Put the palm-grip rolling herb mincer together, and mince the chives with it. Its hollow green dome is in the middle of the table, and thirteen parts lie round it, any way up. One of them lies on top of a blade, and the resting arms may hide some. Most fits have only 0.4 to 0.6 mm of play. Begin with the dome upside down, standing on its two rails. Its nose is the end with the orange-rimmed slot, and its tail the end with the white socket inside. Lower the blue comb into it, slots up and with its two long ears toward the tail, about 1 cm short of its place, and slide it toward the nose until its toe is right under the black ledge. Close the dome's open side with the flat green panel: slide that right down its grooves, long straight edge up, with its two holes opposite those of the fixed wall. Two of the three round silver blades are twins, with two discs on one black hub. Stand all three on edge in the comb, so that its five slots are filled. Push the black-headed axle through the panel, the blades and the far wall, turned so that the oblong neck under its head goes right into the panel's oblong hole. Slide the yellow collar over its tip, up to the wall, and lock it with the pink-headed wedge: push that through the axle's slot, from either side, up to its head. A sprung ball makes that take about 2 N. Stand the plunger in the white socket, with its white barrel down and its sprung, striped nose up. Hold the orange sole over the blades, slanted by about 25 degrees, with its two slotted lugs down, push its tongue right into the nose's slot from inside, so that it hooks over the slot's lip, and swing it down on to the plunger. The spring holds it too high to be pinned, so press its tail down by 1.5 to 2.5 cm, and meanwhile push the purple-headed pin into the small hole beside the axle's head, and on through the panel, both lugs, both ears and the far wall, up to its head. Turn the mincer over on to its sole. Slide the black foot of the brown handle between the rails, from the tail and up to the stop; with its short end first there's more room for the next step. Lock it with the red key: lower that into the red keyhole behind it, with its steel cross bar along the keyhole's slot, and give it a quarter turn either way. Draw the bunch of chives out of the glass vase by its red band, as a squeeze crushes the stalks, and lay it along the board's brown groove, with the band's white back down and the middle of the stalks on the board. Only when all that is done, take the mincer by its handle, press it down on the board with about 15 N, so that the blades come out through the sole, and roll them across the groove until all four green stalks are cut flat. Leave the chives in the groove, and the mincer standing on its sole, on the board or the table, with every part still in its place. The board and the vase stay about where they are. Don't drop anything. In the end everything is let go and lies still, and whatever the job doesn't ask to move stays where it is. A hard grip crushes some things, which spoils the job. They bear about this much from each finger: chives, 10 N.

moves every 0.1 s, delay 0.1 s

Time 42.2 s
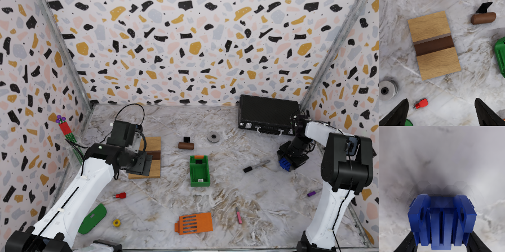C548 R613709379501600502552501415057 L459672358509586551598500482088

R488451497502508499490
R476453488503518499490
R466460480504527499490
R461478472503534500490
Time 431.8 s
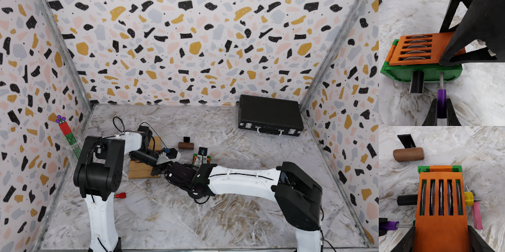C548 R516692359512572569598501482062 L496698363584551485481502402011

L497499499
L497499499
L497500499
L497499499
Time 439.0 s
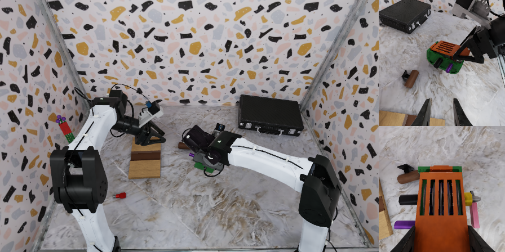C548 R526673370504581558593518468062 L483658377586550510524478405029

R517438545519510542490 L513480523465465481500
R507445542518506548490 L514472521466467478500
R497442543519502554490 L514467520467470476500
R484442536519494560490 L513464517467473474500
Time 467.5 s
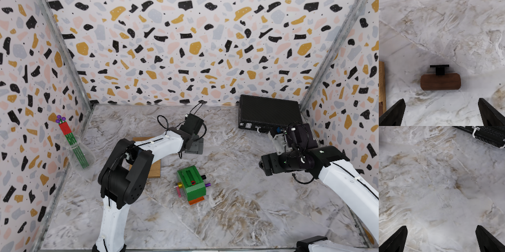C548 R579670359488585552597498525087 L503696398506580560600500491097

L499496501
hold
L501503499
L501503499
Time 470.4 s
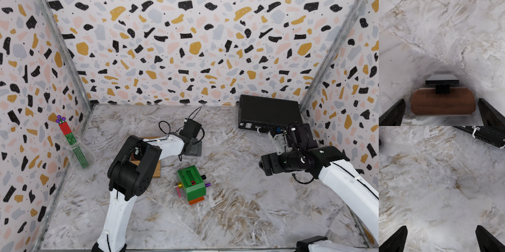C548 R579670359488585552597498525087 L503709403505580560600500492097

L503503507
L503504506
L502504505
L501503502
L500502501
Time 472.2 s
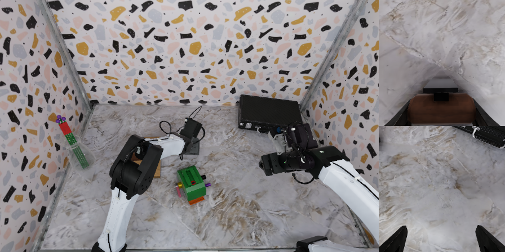C548 R579670359488585552597498525087 L503710405505579561600500492072

hold
hold
hold
R493504501499495503500 L499488499
R485508502499490505500 L499477499
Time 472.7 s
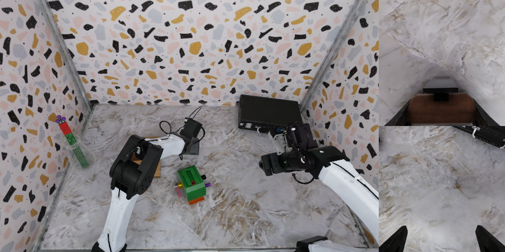C548 R579670359488585552597498525087 L503710405504579561600500493072

R470515503499480509500 L501454492
R458520503499472512500 L503433486501501499490
R450525500499466515500 L503418475506505505490
R445525496500462517500 L504412467511510512490
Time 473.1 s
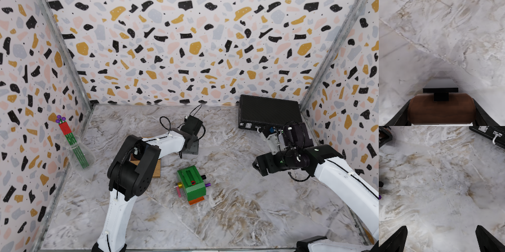C548 R572674361474584548591506541087 L502703402501582558600503493072

R444520492503459520500 L501423461513514522490
R444515488505458522500 L495441457513515530490
R446510484508458524500 L486455457512514536490
R449507480509459526500 L480458459512513538490
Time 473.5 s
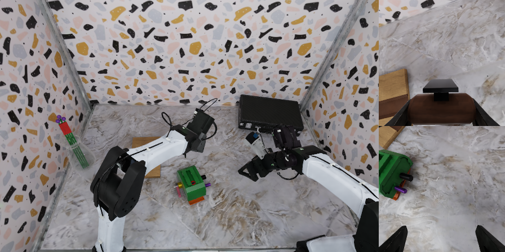C548 R557681361445577533569519570087 L506680391497572569596522481072

R458503480509465524500 L477451462513512538490
R467500481508472521500 L476444463515511538490
R479497484506481515500 L474441463516510537490
R487497487503488510500 L472442461515509538490
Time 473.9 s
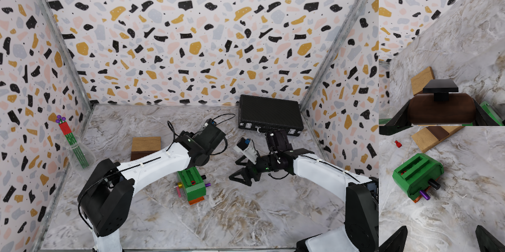C548 R546683358424563519541523588087 L503668378484560578578557473072

R493499489501492506500 L471445461514508539490
R496502489499495504500 L471447461514507540490
R497504489498496504500 L474454462510509542490
R497505489497497503500 L478460463507510545490
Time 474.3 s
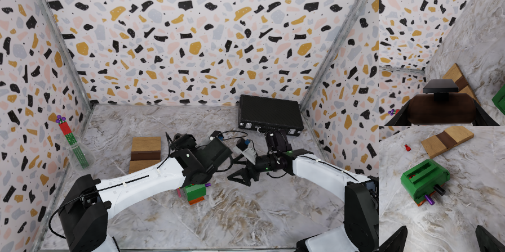C548 R544681358420558517534521592087 L499653366476541588549583474072

R498504491497497502500 L487471468501513547490
R499502494498498501500 L493481471496514549490
R500502496 L501494477491516550490
R500502497 L505503480487517549490
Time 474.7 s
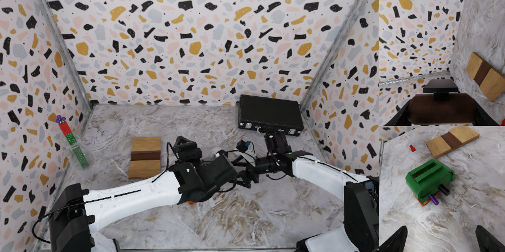C548 R543682356418556514531523592087 L498646355476530592499595469072

R501503498 L511511484483518547490
R501503499 L515519486480518546490
R501502499 L519525487477518543490
L519530486475519541490
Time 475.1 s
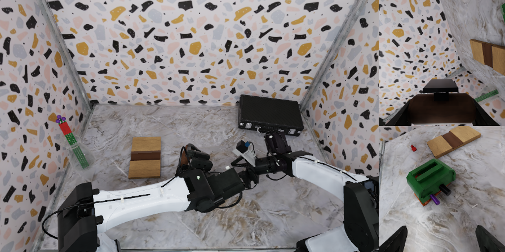C548 R543682355418556513531524592087 L504651351478535591453578458072

L517533484473519540490
L514534481472519540490
L512535479471519539490
L510536477470519539490
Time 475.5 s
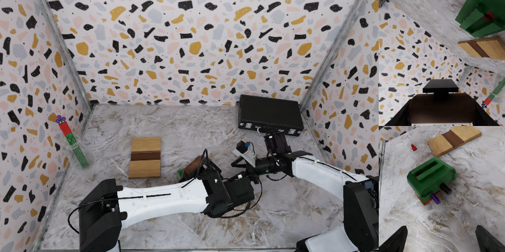C548 R543682355419557513531524592087 L510661347478549585422544455072

L505545480472517535490
L501554483475516532490
L495554490482510522490
L490551496488506514490
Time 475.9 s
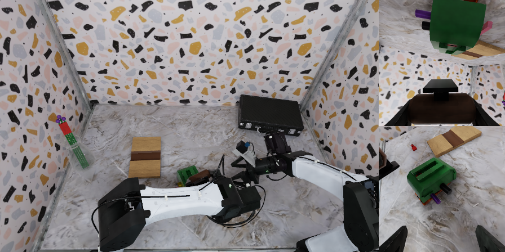C548 R543682355419557513531524592087 L513672343474558577409512460072

L492533498493503507490
L496518499495502503490
L498508500497501502490
L496506499497501502490
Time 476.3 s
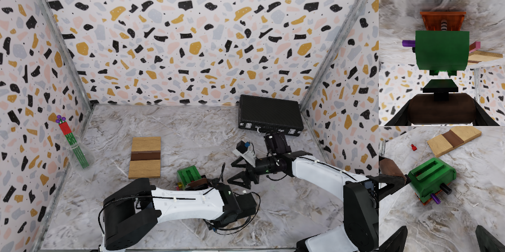C548 R543682355419557513531524592087 L512681342473561575407503464072

L494506499497500503490
L493506498496500503490
L493505498497500503490
L493504499497500503490
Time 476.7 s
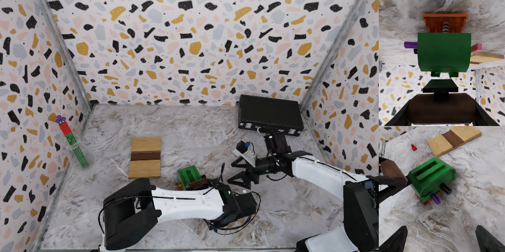C548 R543682355419557513531524592087 L512682343473562574407502464072

L496501499
L497499499
L498499499
L499498499
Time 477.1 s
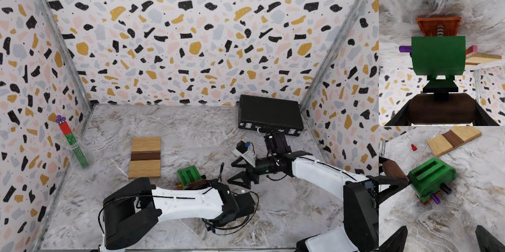C548 R543682355419557513531524592087 L511683342472563573407500464072

hold
hold
hold
hold
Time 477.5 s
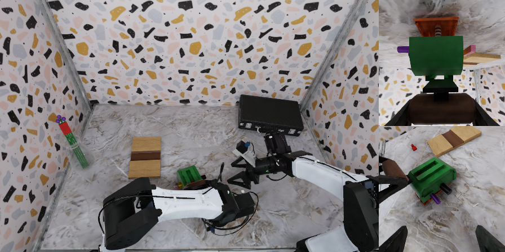C548 R543682355419557513531524592087 L511683342472563573407499464072

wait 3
L501500503
L502502505499500500490
L502503507498500500490
L503502507
L504502505
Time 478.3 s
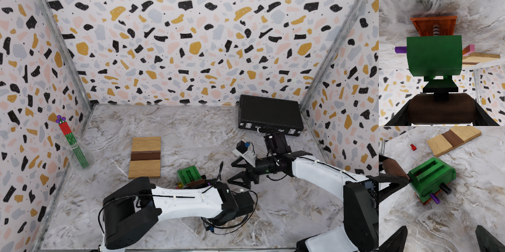C548 R543682355419557513531524592087 L510683343471563572407498464072

L506501503
L506501503
L506501503
L506501503
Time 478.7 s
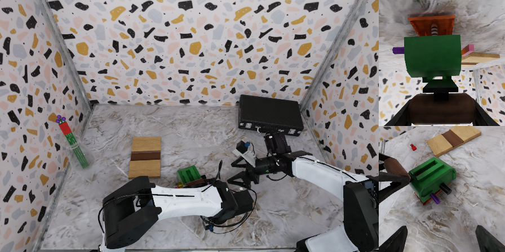C548 R543682355419557513531524592087 L510683343470564571407497464072

L506501503
L504501502
L502502501
L500503500
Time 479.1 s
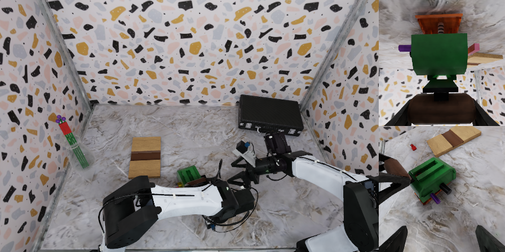C548 R543682355419557513531524592087 L511683344472564572407499464072

L499502500
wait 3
L499501502
L498502504
L497503504
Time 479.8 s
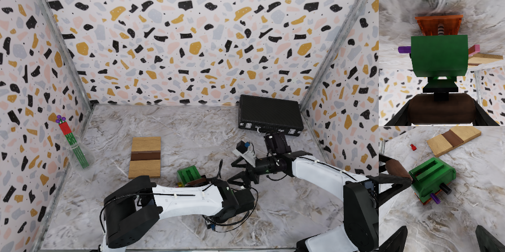C548 R543682355419557513531524592087 L511684344472564571407499464072

L497503503
L498504501
L497505500
L496505500
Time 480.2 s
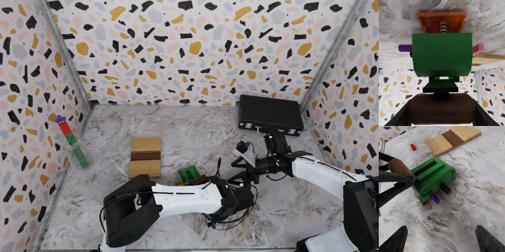C548 R543682355419557513531524592087 L511684346472564572407500464072

L495505501
L494505501
L494504501
L494504501
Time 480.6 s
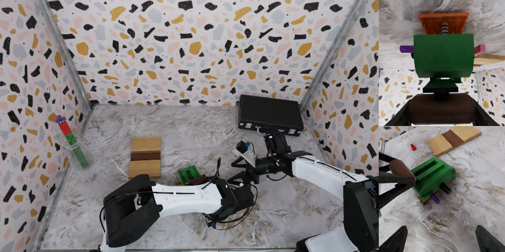C548 R543682355419557513531524592087 L512684346473564572407500465072

L494504500
L494503500
L494503500
L494502500
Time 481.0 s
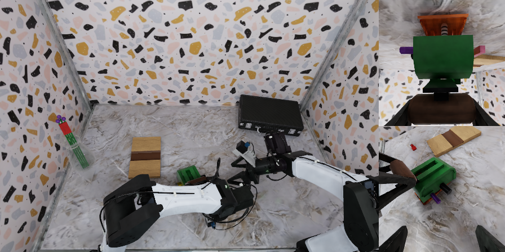C548 R543682355419557513531524592087 L512684346473565571406500465072

L495502500
L495501500
L496500500
L496500500
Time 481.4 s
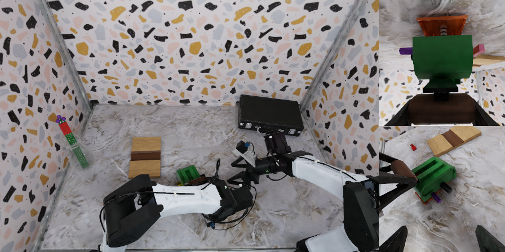C548 R543682355419557513531524592087 L511685346473564572406500465072

L497500500
L497500499
L497500499
L498500499
L498500499
L498500499
L498500499
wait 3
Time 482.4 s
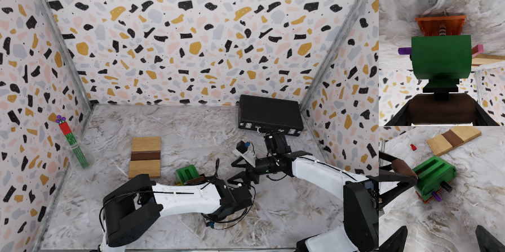C548 R543682355419557513531524592087 L510685346472564572407499464072

hold
hold
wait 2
L500500499
L502499499
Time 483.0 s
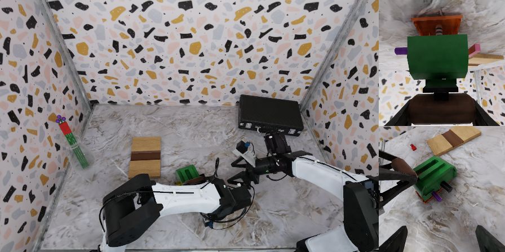C548 R543682355419557513531524592087 L509685346471564571407498464072

L501500499
L501499500
hold
L500499500
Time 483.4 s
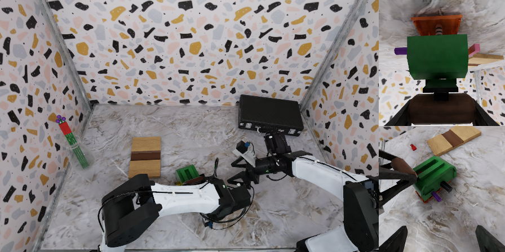C548 R543682355419557513531524592087 L509685346471564571407498464072

hold
hold
hold
hold
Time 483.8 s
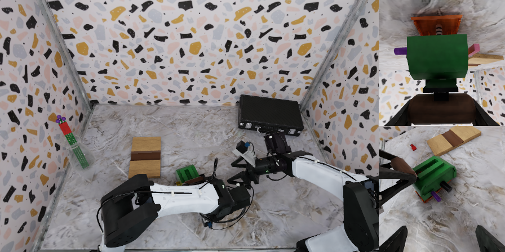C548 R543682355419557513531524592087 L509685346471564571407498464072

hold
L501500501
L501499502
L501499503
L501499503
L501499503
L501499503
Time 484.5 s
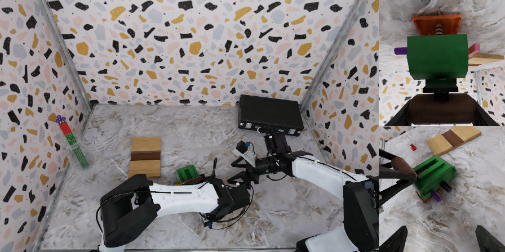C548 R543682355419557513531524592087 L509685346472564571407498465072

L501499503
L501499502
L501499502
hold
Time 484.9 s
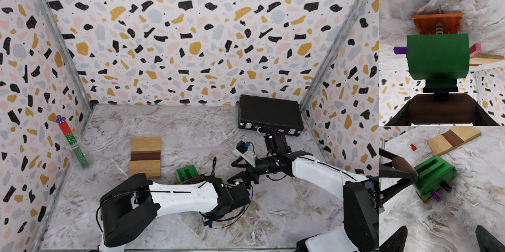C548 R543682355419557513531524592087 L509685347471564571407498464072

L502499501
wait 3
L502499501
hold
hold
L500500505502500500490
L498502509
L496503513503500500490
L495504513503501500490
L497503510503501501490
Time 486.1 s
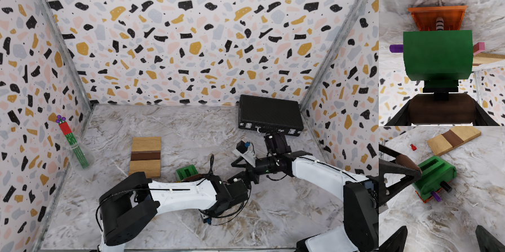C548 R543682355419557513531524592087 L508685350471563572407498463072

L497503507
L497503507
L497503506
L497503505
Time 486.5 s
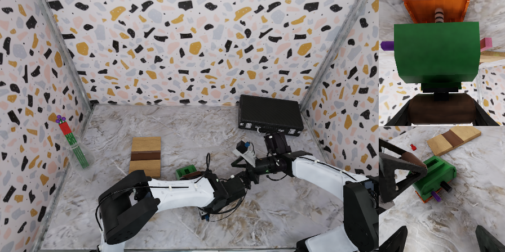C548 R543682355419557513531524592087 L507686353470562573407498464072

L498502505
L498502503
L499502501
L499502499
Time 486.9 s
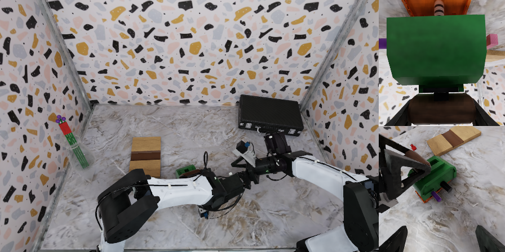C548 R543682355419557513531524592087 L506686354470562573407498464072

L499502499
hold
hold
hold
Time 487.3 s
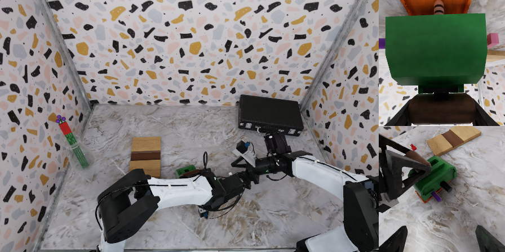C548 R543682355419557513531524592087 L506686354471562573407498464072

hold
hold
hold
hold
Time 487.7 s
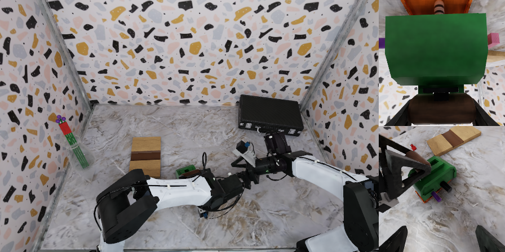C548 R543682355419557513531524592087 L506686354471561573407499464072

L498501503
L497501507
L496502511
L495502512
L496502512
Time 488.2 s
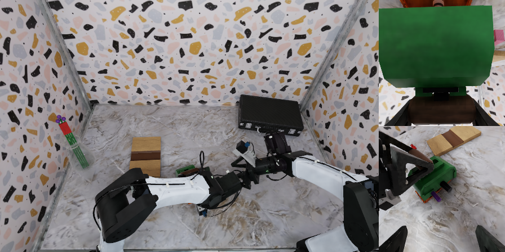C548 R543682355419557513531524592087 L505687357471562573407499464072

L497502510
L497502509
L498502507
L498502507
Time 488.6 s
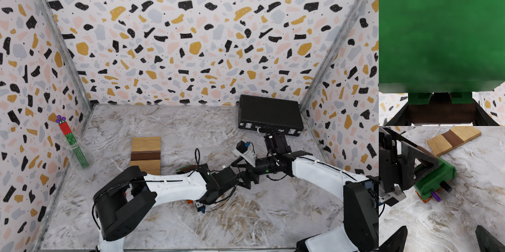C548 R543682355419557513531524592087 L504687360471562573407499464072

L498502507
L498502507
L499502504
L499502502
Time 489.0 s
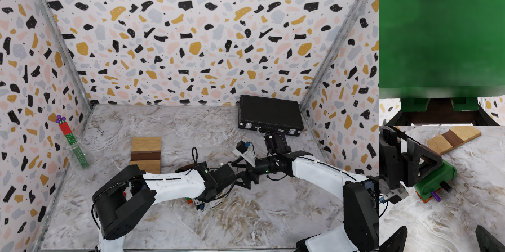C548 R543682355419557513531524592087 L503687362471562573407499464072

L499502501
L499502501
L499502501
L499502501
L499502501
L499502501
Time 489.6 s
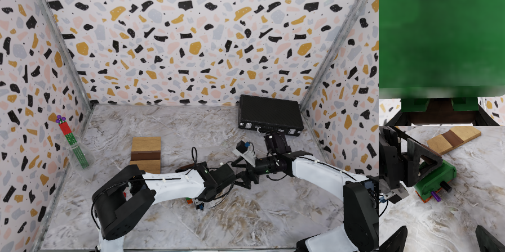C548 R543682355419557513531524592087 L503687362471562573406498465072

L499502501
L499502501
L499501501
L499501501
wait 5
L500501500501500500526
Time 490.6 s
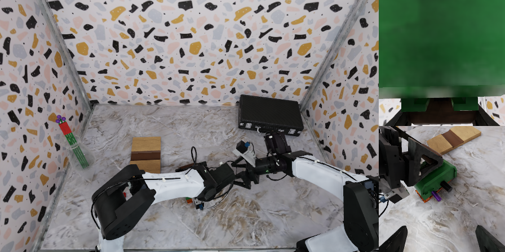C548 R543682355419557513531524592087 L503687362471562573406498465072

L500501500501500500526
L500501500501500500523
L504499499
L506498498
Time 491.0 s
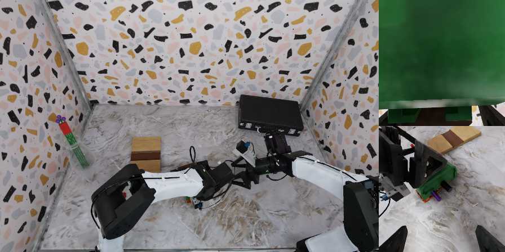C548 R543682355419557513531524592087 L501688362470562572407497463096

L506498499
L504498499
L503498500
L503499499
L502499499
